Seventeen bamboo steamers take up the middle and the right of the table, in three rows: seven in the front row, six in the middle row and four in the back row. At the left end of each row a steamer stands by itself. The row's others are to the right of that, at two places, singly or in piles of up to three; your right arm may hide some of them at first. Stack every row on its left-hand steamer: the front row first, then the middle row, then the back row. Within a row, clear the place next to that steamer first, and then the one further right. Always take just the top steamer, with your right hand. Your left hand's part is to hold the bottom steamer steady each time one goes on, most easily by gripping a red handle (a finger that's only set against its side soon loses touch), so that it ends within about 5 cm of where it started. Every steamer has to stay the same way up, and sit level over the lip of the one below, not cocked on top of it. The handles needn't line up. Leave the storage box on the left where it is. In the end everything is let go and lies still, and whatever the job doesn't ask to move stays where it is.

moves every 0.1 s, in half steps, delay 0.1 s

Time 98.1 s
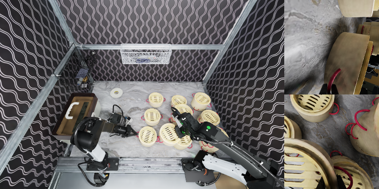C551 R556688325477587544588499547016 L493721326588547494547412499007

R402460548519494517490
R398462546519492517490
R396464544519490517490
R398466544519490517490
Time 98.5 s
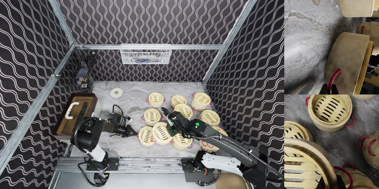C551 R542689328472586543583500555016 L493721326588547494547412499007

R393470543517488518490
R395474542517488518490
R405474537515488518490
R424488532515490516490
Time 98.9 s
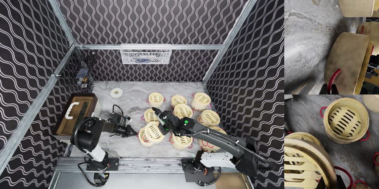C551 R530691331468585542579500561016 L493721326588547494547412499007

R441494525512492514490
R453500521510494513490
R464510516507496509490
R474516512505498507490
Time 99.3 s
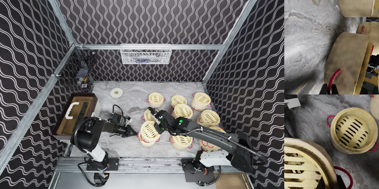C551 R525693333464583543577500563016 L493721326588547494547412499007

R477512510505498505490
R479506509505498507490
R478502512505500507490
R479502509505500507490
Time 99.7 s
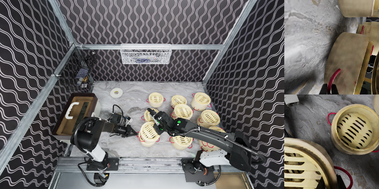C551 R525696333465584542577500564016 L493721326588547494547412499007

R479502509505500505490
R481502509505500505490
R481502509505500505490
R483500511505500505490
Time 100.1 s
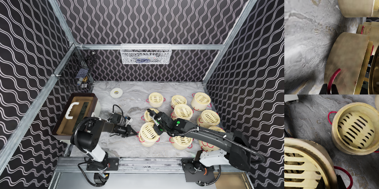C551 R525698333465584542577500564016 L493721326588547494547412499007

R483500511505500505490
R481496511505500507490
R481496511505500507490
R481494511505500507490
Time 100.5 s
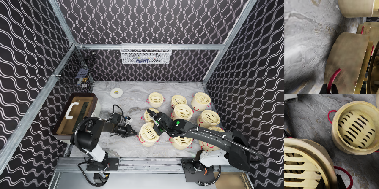C551 R525699333465584542577500564016 L493721326588547494547412499007

R483492511505500505490
R483492511505500505490
R483492511505500505490
R483492511505500505490
R483492511505500505490
R483492511505502505490
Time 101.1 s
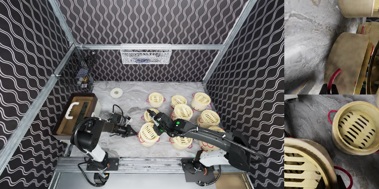C551 R525699333465584542577500564016 L493721326588547494547412499007

R485492510505502505490
R487490508505500505490
R489490506505500505490
R491490505503500506490
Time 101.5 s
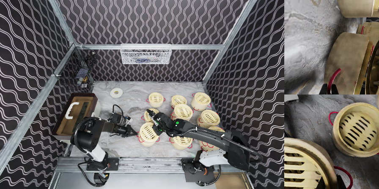C551 R524699334464583542576500564016 L493721326588547494547412499007

R491492505
R492492503
R493492505
R493492505
R493492505
R493492505
R493492505
R495494505
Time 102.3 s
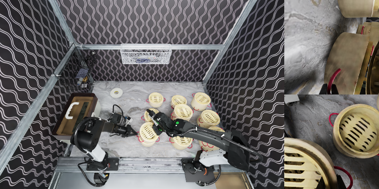C551 R524699334463583543576501564016 L493721326588547494547412499007

R494494503
R496496503
R498496502
R498496500
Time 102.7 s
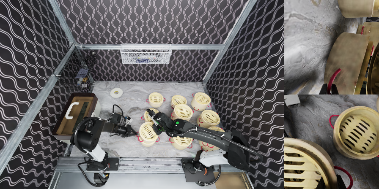C551 R523698334463582543576501564016 L493721326588547494547412499007

R498502500500502498490
R496508499497502496490
R495514497495500495490
R495514495495502495490
R495510495495502497490
R493510495495502497490
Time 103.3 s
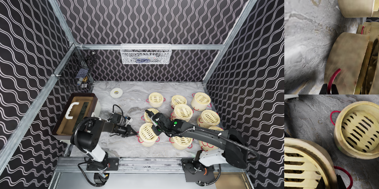C551 R523702333465584541576500565016 L493721326588547494547412499007

R495508497495502497490
R496506499495502497490
R496502501
R496502501498504498490
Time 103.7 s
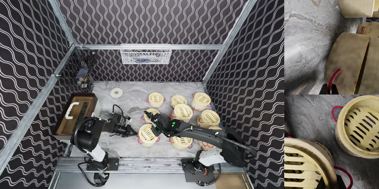C551 R522704333467586539576499565016 L493721326588547494547412499007

R496502503497504496490
R496504501
R498506500497502496490
R500506500497502494490
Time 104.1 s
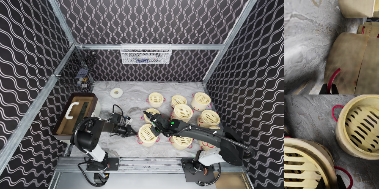C551 R522705333468586539576499565016 L493721326588548495548412499007

R500506500
R500504500
R502504498
R504502497
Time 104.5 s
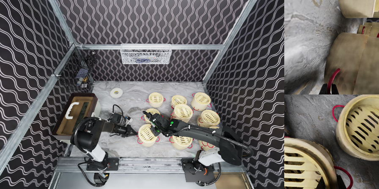C551 R521705333468586539576499565016 L493721326588548495548412499007

R504502497
R504504497
R504504497
R504502497
R504504497
R502504498
R504502497
R504502497
R504504497
R504502497
R504504497
R504502497
R504504497
R504504497
R504504497
R504504497
R504502497
R504502497
R504502497
R504502497
R504502497
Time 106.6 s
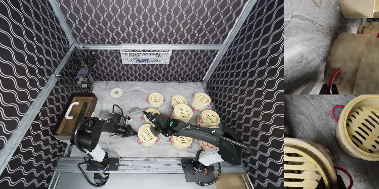C551 R521705333468587539576499565016 L493721326588548495548412499007

R504502497
R506504499
R506504499
R506504499498502498525
R506504497498502498525
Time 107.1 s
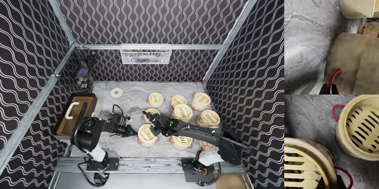C551 R521705333469587539576499565018 L493721326588548495548412499007

R504504497498502498521
R504502497
R506502499
R506500499
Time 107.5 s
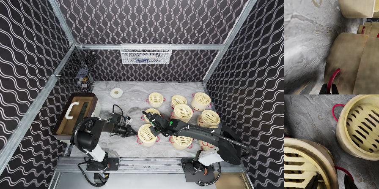C551 R521706333469587538577499564037 L493721326588548495548412499007

R504480501500500500500
R502462502502500502500
R499432504503500504500
R501408504505500507500
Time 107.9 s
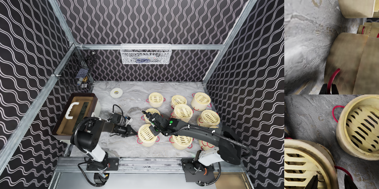C551 R520702334469587538577499564037 L493721326588548495548412499007

R532410495505506505500
R564424484505512503500
R586446479500516498500
R598470479499518496500
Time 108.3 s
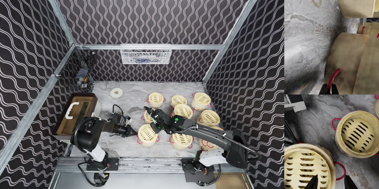C551 R523688332465584542578502562037 L493721326588548495548412499007

R608490479499520492500
R616504478499520492500
R616508476499522492500
R614508476499522492500
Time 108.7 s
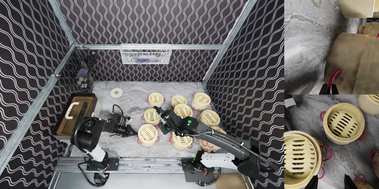C551 R537685329468583545583502555038 L493721326588548495548412498007

R611510475499520492500
R612512477497520492500
R611516475497520492500
R609518471497518492500
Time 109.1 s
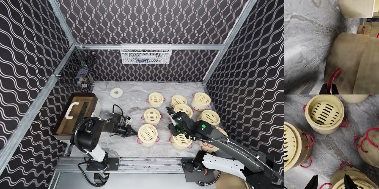C551 R553684327473583549589502545038 L493721326588548495548412498007

R604520468497514492500
R602522466495512493500
R598522465495510493500
R590526464493508493500
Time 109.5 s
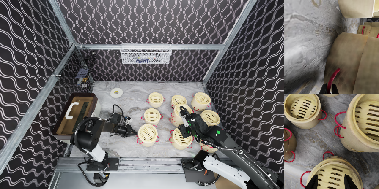C551 R569683325480582554595501533038 L493721326588548495548412498007

R573528464493504493500
R558530467491498493500
R538528470491494495500
R525532476491492497500
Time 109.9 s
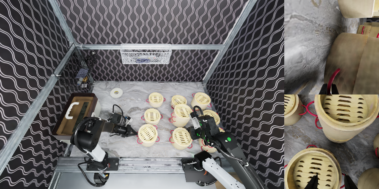C551 R581684322487582555597500524038 L493721326588548495548412498007

R513536480494490499500
R509538482494490499500
R508532485494492499500
R504528489496494501500
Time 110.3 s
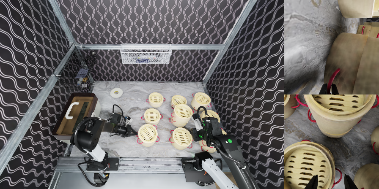C551 R584688321487584553597499525038 L493721326588548495548412498007

R501528492496494501500
R499530492496494501500
R497526494498494500500
R498518498
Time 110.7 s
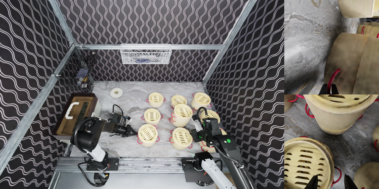C551 R584691320487586550597500526038 L493721326588548495548412498007

R498512500
R496508501
R496508501
R498508500
R498508500
R498508500
R498508500
R498508498
R498508498
R496508499
R496508499
R498508500
R498508500
R498508500
R498508498
R498508500
R496508501
R496508501
R498508498
R498508500
R498508498
R498508498
R498508498
R498508498
R497526505
R498542510
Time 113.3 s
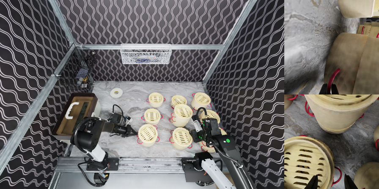C551 R584692320487586550596499526038 L493721326588548494548412499007

R496554513
R497548517
R495538519507496503500
R493532519507496503500
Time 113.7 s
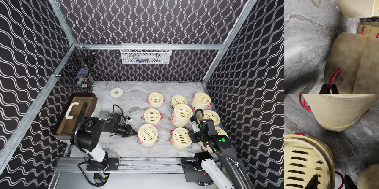C551 R584700321487587548596500526038 L493721326588548494548412499007

R495528517507496503500
R494524513505498503500
R493520509
R495516507
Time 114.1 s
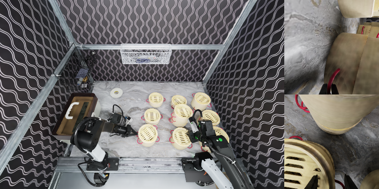C551 R584703323487586550596499526038 L493721326588548494548412499007

R497514505502498502462
R498512502502498502462
R498512500500498502481
R498512498500498502487
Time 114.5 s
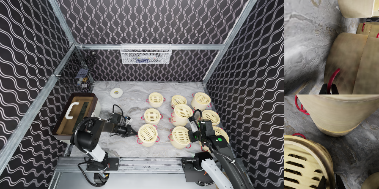C551 R584703324487585551596500526014 L493721326588548494548412499007

R498510498500498502487
R498510498500498502487
R498498500
R498486500502498502490
R490460504507496503490
R485436506509494503490
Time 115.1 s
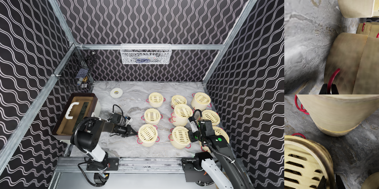C551 R584702323487585550596500527014 L493721326588548494548412499007

R453424511511486504490
R426430516507482503490
R415448513503482504490
R423458514503490504490
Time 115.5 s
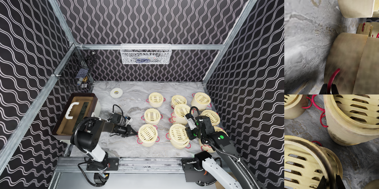C551 R571691325477584550591500542014 L493721326588548494548412499007

R434460518507496503490
R433454523509496505490
R425450528511494506490
R426450530511494508490
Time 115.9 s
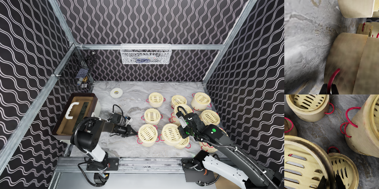C551 R560687326475585546587500549014 L493721326588548494548412499007

R422450530514492510490
R419452529514490512490
R417448529514488512490
R414450530512488512490
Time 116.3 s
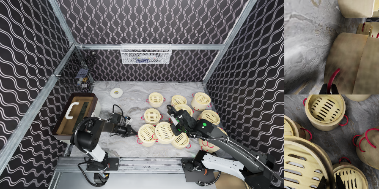C551 R547683328470585544583500556014 L493721326588548494548412499007

R412450530512488512490
R411452528512486512490
R409456526512486512490
R411460526512486512490
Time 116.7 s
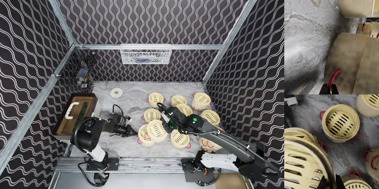C551 R534679331466584542578500563014 L493721326588548494548412499007

R421466524510486513490
R441486521510488511490
R454502517507490509490
R463508512507492507490
